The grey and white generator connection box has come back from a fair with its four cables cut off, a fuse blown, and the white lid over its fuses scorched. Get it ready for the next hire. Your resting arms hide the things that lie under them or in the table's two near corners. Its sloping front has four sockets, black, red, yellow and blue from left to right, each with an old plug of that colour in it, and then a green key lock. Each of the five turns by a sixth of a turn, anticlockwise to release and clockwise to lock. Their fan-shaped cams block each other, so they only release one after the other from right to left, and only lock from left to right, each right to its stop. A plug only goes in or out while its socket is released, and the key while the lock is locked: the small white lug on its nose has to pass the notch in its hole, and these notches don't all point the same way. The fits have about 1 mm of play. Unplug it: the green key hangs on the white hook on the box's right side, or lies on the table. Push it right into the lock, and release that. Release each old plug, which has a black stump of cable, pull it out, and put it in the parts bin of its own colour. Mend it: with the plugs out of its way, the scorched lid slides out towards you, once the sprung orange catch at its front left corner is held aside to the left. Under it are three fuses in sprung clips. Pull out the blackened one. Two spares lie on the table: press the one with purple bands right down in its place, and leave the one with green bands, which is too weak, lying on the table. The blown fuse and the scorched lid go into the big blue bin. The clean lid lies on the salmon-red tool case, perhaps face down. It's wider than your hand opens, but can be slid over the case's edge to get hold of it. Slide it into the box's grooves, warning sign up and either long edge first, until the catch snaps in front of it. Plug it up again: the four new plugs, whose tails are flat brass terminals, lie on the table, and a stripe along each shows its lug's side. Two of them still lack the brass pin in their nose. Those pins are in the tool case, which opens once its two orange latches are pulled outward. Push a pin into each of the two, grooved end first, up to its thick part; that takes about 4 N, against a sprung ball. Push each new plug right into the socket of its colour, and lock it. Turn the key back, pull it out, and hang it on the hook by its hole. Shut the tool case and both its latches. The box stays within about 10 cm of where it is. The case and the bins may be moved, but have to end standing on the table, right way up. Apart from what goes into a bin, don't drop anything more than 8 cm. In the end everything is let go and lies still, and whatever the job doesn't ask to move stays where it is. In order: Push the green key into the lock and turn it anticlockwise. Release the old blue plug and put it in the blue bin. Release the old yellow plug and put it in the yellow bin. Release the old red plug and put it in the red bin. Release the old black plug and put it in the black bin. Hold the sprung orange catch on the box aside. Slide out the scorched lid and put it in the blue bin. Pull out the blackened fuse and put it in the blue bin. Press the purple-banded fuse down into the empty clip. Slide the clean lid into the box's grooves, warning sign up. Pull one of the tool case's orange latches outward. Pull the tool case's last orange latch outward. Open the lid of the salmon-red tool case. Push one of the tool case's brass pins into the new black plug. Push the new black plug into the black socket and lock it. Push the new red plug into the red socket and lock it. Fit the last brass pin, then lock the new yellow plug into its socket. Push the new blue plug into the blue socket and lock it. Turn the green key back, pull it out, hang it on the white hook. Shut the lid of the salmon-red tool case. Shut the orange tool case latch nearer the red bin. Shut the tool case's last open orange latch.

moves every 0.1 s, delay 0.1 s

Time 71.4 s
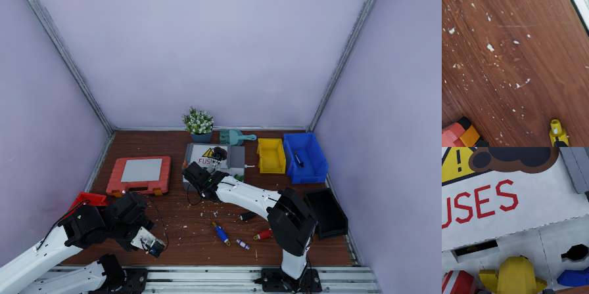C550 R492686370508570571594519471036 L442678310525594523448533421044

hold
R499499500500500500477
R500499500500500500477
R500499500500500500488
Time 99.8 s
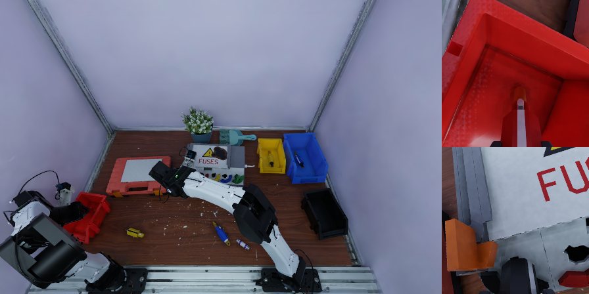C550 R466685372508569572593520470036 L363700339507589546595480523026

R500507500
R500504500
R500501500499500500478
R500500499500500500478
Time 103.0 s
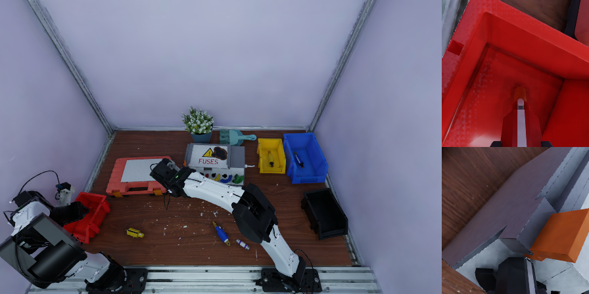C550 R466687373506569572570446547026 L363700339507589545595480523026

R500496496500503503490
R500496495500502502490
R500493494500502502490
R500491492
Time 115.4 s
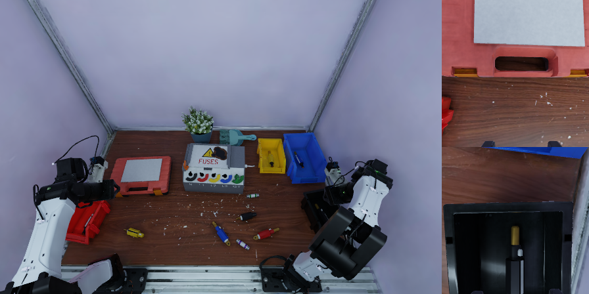C550 R605684347495594535599500514044 L402673350511585551599486502036

R491466486500495495500 L517503514501495504500
R485469487500492493500 L521502516501496505500
R483465489501490490500 L529501520502498506500
R487470493502491491500 L520501518502497505500
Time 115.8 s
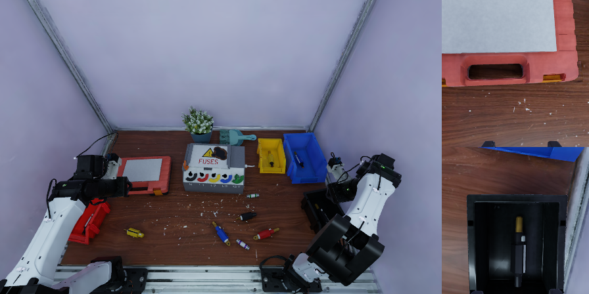C550 R602675344497594535598497517044 L413673353512585551599487498036

R490478499502490489500 L517497521503495505495
R492488505502490488500 L520494523505496505495
R491491512502488487500 L529493526505498506500
R496490510503491488500 L521495522504498505500
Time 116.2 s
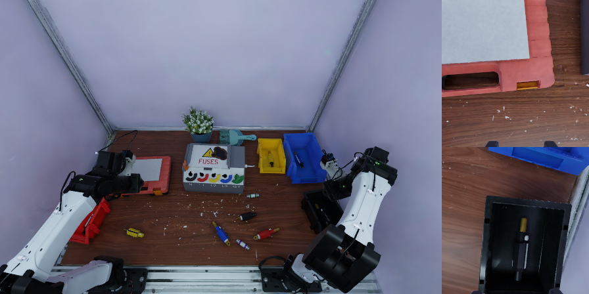C550 R597669345500594535596490527044 L424673356512585551599490494031

R499492512504491487500 L519495523505496505500
R501494516505491486500 L522494523505497505500
R499495520506489484500 L530494526506498506500
R500496516506491487500 L523495522505498505500
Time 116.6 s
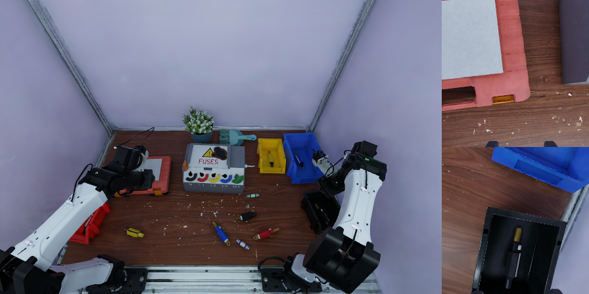C550 R594668350505593537591481536044 L434671361512584553599492490031

R502497517506491487495 L522496523505497505495
R502497519506491486495 L524495523505498505495
R500498524506489484500 L532494526506499506500
R501498519506491487500 L525496521505499505500
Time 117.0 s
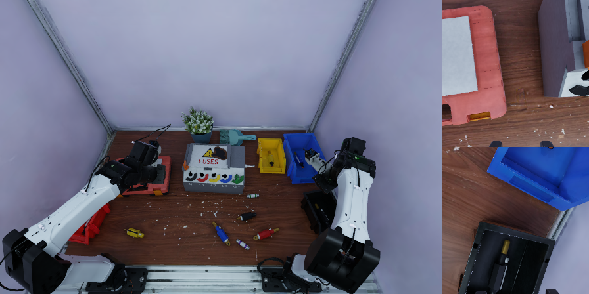C550 R593669355509591540585472545040 L444670365512583554599495487027

R503499520506491486500 L524496521505498505500
R503500522506491486500 L525496523505498505500
R500501527506489485500 L532495526505499506500
R502500522505491487500 L525499520504499505500
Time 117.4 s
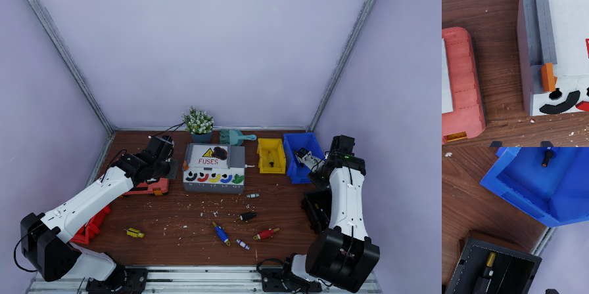C550 R591670361514589544577462552040 L455668370513581557599497483027

R497501527507490485500 L510502513503497505500
R490502533509488483500 L498503507503496505500
R490501530508489485500 L495502507503496504500
R488497532510490485495 L495503507502496504500
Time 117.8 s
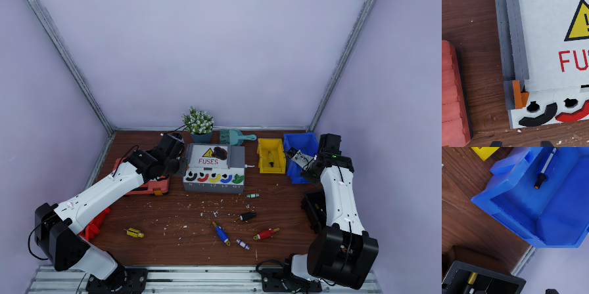C550 R586672368518585549565452559040 L461667372513581557598498481027

R486495534512490484495 L495503507502496504500
R487496530511491485500 L496503507502497504500
R481496530512490486500 L497503506502497503500
R480493531514491485500 L498502505501498502500
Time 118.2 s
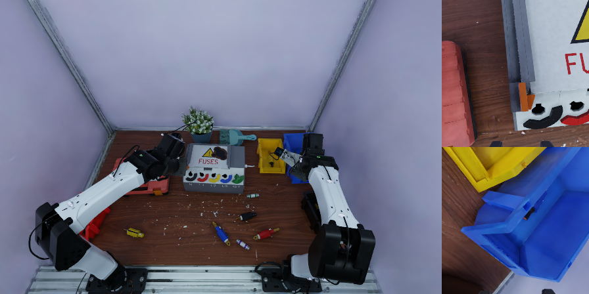C550 R579673376520580557552442563035 L460668373510581558599500483027

R480492529513492486500 L500500503
R475491528514491486500 L500499502
R475489527516492486500
R474490524515492487500
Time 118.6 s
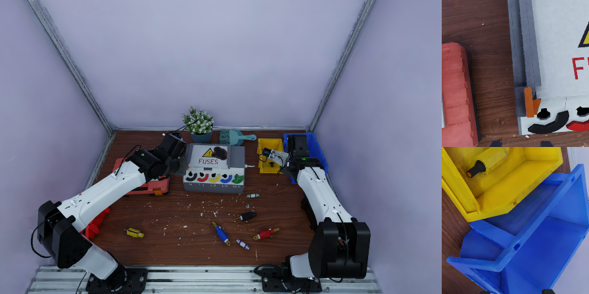C550 R570674383521572566537432563035 L459668374507580559599502485027

R470488522516492488494
R469485521518493489494
R467485519518493489500
R465484516518494490500
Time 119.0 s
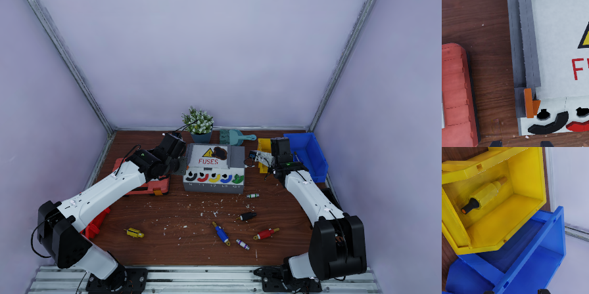C550 R557674388519563575522422559030 L459668374508580559599502485027

R464482513519494491500
R463482511520494492500
R477483509516497494500
R477482506517498495495
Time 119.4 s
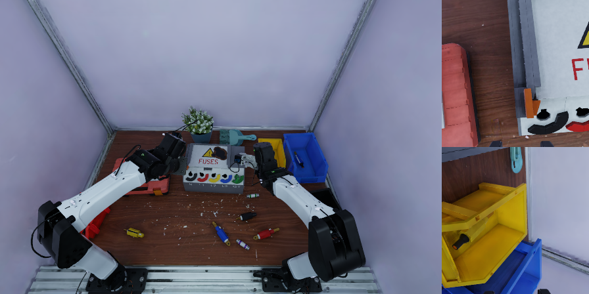C550 R543673390514552584509415551030 L459668374508580559599502485027

R474480503517498496495
R465482499518496496500
R473482500516497497500
R477482497516499498500
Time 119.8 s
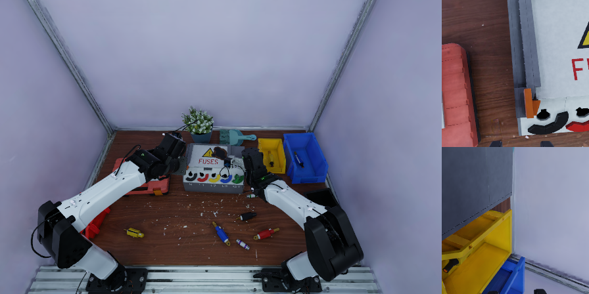C550 R531672389509543590502410543025 L459668374508580559599502485027

R476481492517499499500
R469481487518498500500
R477482490515499500500
R481481488515500502500
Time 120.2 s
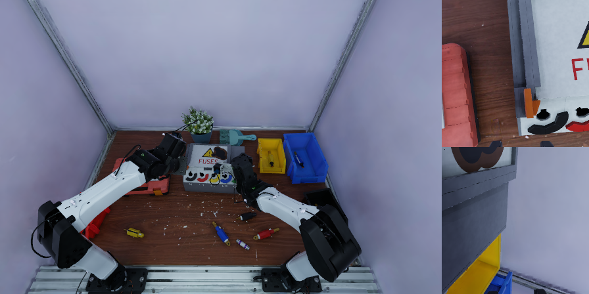C550 R520671386503533594497406533025 L460668374508580559599502485027

R481481484515500503500
R476484477516499504500
R481483482514500504500
R482483484514501505495
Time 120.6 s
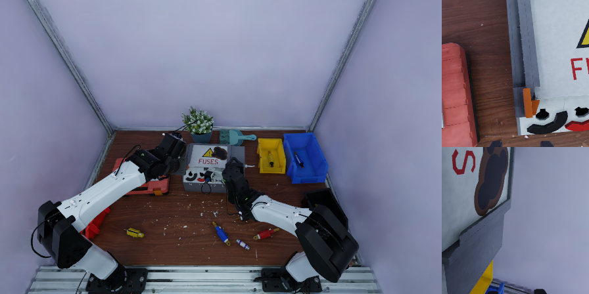C550 R510670379497525597495403525025 L460668374508580559599502484027

R480485485515501506495
R474490480515500506500
R481490484513500505500
R482492490513501506500
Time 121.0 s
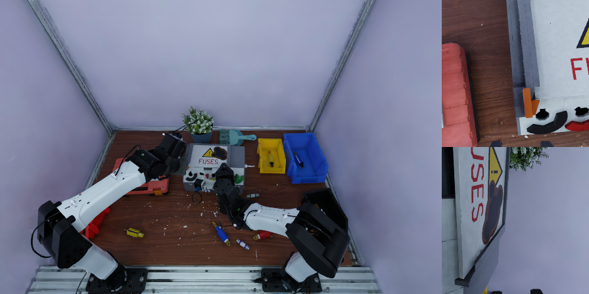C550 R500671373491516598495401516021 L460668374508580559599502484027

R480495494513502508500
R476502494512501507500
R481499494510501507500
R490494499510502508500
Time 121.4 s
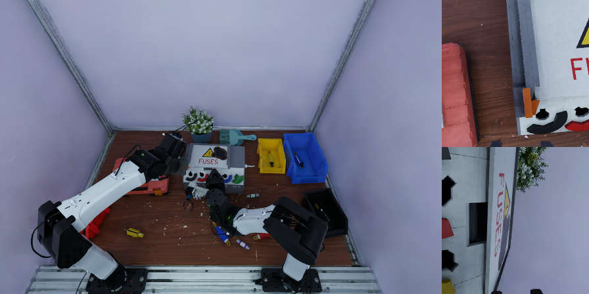C550 R491677371488510599494401510021 L460668374508580559599502484027

R495492503509504509500
R495496504508503508500
R495497503507503507500
R496492503507503508500
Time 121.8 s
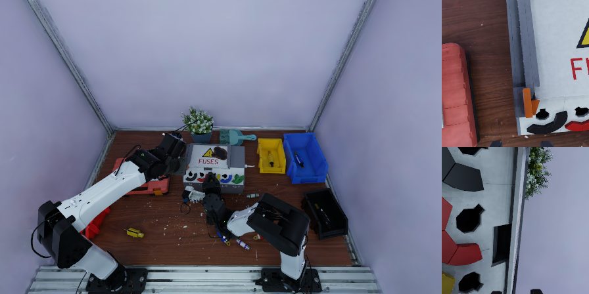C550 R488681371487507599495400506021 L460668374508580559599502484027

R497489503507503508500
R497488502507503508500
R498490502506502507500
R498491502505502506500
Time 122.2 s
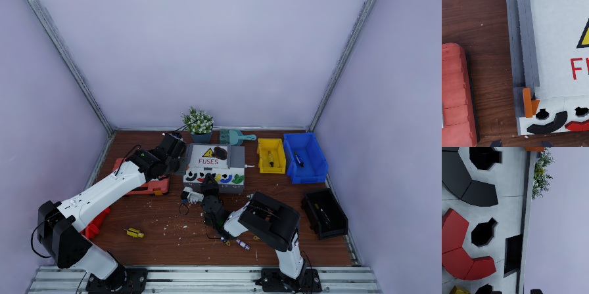C550 R486684371487505599497400504021 L460668374508580559599502484027

R498492502505502506500
R498490502505502506500
R499489502505502506500
R501486501505502505500
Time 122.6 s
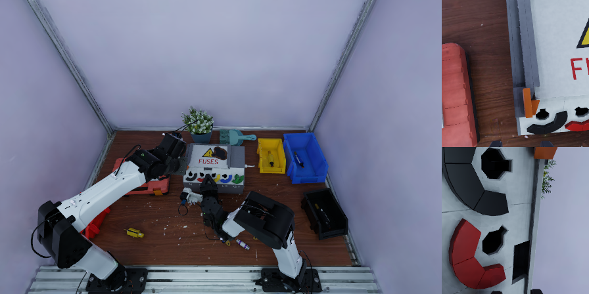C550 R485686372487504599498400504021 L460668374508580559599502484027

R501485501505502505500
R501486501504502505500
R501487501504502505500
R501489501503502504500
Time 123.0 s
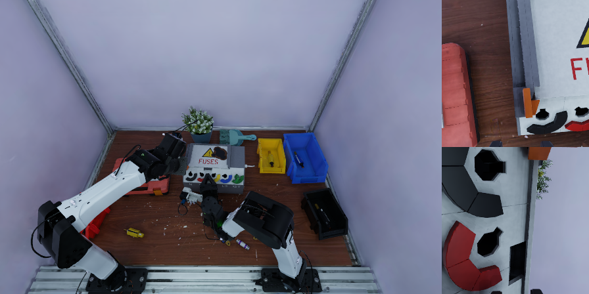C550 R485684372487502599499400502021 L460668374508580559599502484027

R502492500502502503500
R502496500
hold
hold
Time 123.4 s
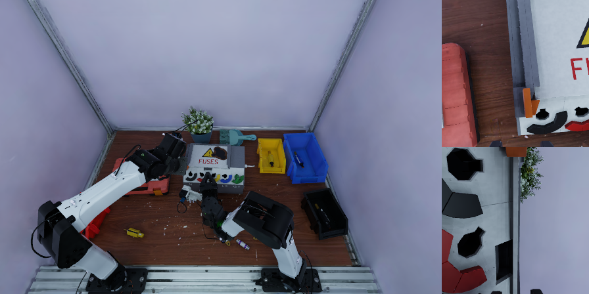C550 R485682372489499599502400500021 L460668374508580559599502484027

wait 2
R499500505 L502509506
R499500511 L504518512500499499500
R498500515 L506527517
R499504518 L506533518500499499500
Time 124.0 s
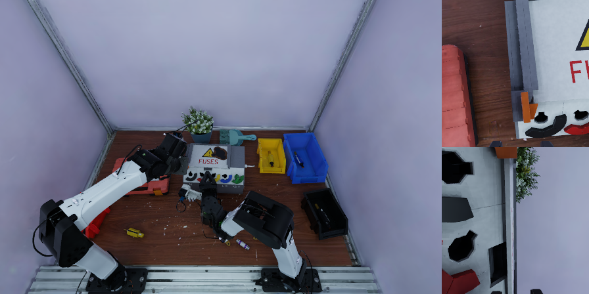C550 R485680373489498599504400498021 L461669376508580560599501484027

R500508513 L503527513
R499510513498498498500 L501517508
R497509514498497498500 L500507505
R497508512499498498500 L499509505
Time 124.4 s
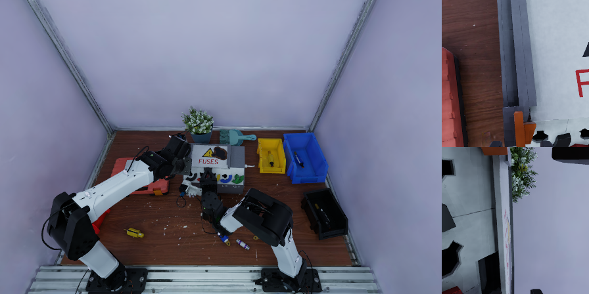C550 R485680377490497599505400498021 L462675379508580559599501485027

R498508509 L498513506
R498508504498498498500 L498517507
R499507503498498498500 L498520508
R499506503 L498519505
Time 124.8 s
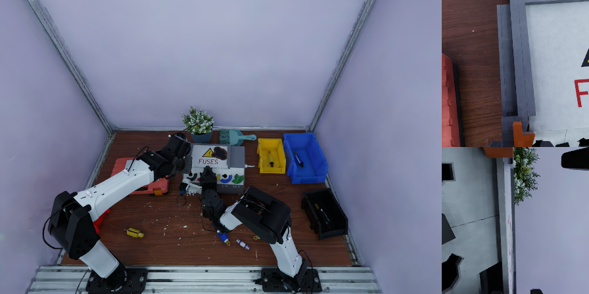C550 R485681379489497599505400498021 L463676381509579561599500486027

R500505503 L495515503
R500505502 L492511501
R500504501 L491510501
R500502500 L490508500
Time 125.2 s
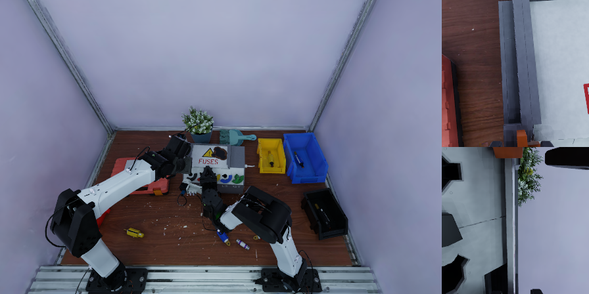C550 R485682379488499599503400499021 L462678382508580560599500486027

R500502500 L490507499
L491505499
L493503498
L494501498
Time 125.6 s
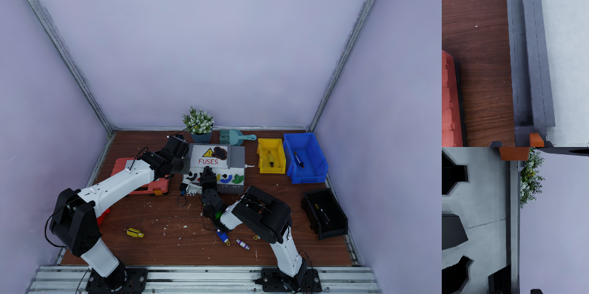C550 R484682379488499599503400500021 L460680383508580559599500486027

L494501498
L494501498
L494501498
L494500498
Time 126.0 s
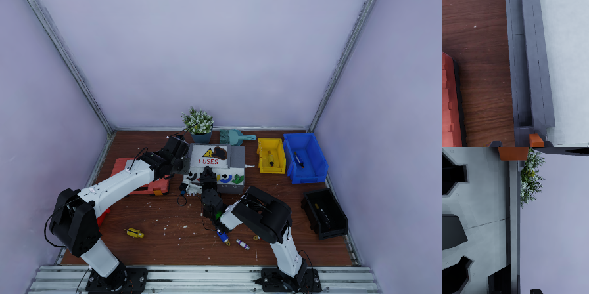C550 R484682379488499599503400500021 L460680383509580559599500485027

L495500498
L496500498
L497500498
L497500498
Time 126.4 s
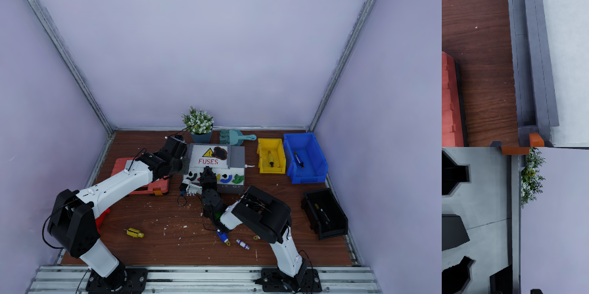C550 R484682379488499599503400500021 L459680382509580560599500485027

L497500499
L498500499
L498500499
L498500499
L498500499
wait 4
R500500502
R500500504
R500500505
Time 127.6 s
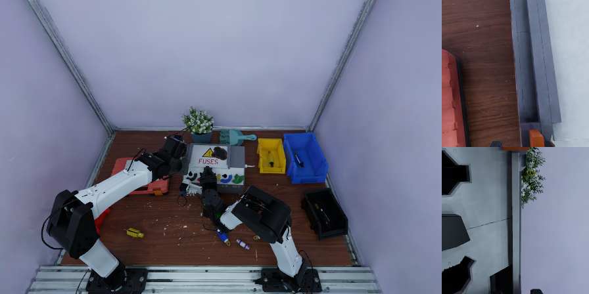C550 R485682379488500599503400500021 L459680382509580559599500485027

R499499506
R497499507
R496499509
R496500509
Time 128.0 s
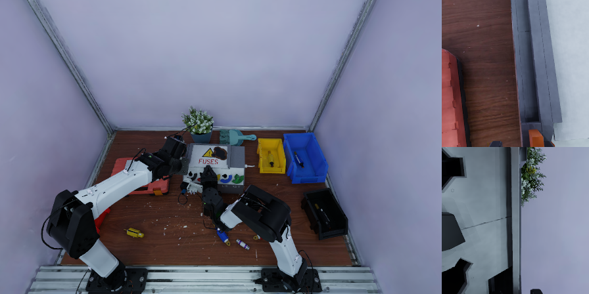C550 R485682381489499599504400499021 L459680382509580559599500485027

R496500510
R496502507500499499479
R497502505500499499479
R497502502500499499493
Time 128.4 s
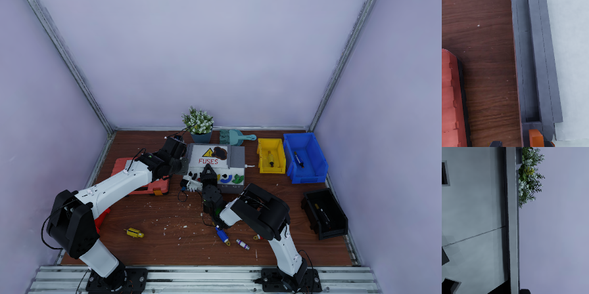C550 R485682383489498599504400499005 L459680382509580559599500485027

R497500502
R498500502
R497500502
R497500502
R498500502
R500500500
R500500500500500500496
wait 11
R500500498
R500500496
R500500494
R500500492
R500500489
R501501487
R501500486
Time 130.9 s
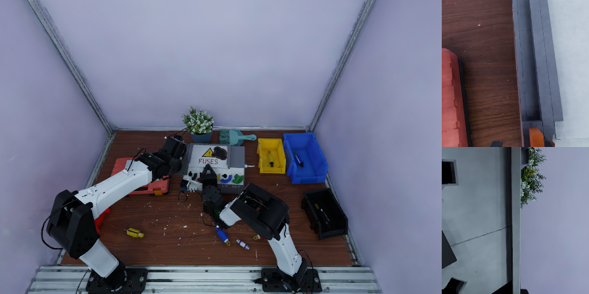C550 R485682383489498599503400498004 L459680382508580559599501485027

R501501484
R501501483
R501501483
R501500482
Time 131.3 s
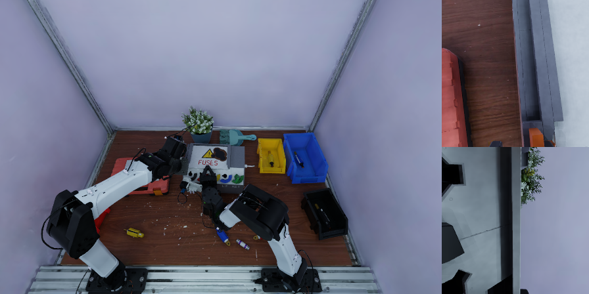C550 R484682382489497599503400498004 L459680382508580559599501485027

R501500480
R501500480
R501500480
R501500481
